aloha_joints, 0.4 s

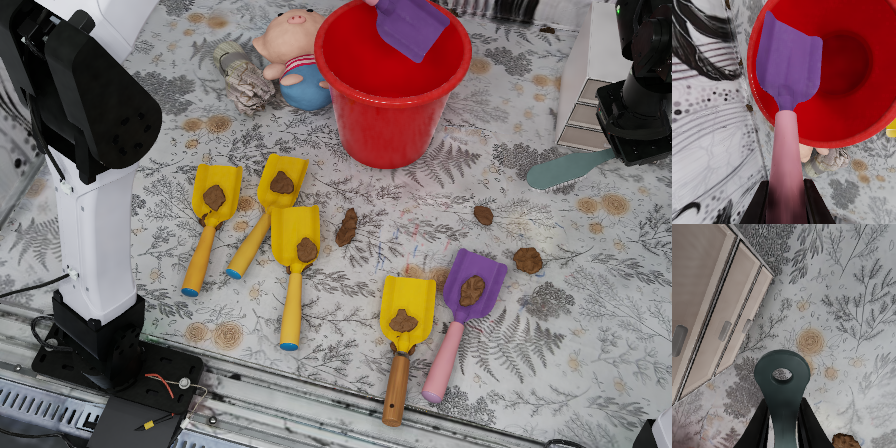R joints 13 109 89 -56 13 77, 408 -245 116, 26 -17 -95, -88 -44 -17, 21. L joints -20 112 131 -79 -1 79, 427 137 294, 48 -13 -87, -86 15 -50, 24. Camera -148 -19 729, 49 14 -86, 26 -97 -1
[-0.357, 1.958, 2.282, -1.371, -0.016, 1.375, 0.25, 0.230, 1.910, 1.549, -0.971, 0.223, 1.340, 0.23]

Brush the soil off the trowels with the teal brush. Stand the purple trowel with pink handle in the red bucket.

[-0.397, 2.136, 2.347, -1.447, -0.084, 1.419, 0.00, 0.230, 1.910, 1.549, -0.971, 0.223, 1.340, 0.00]
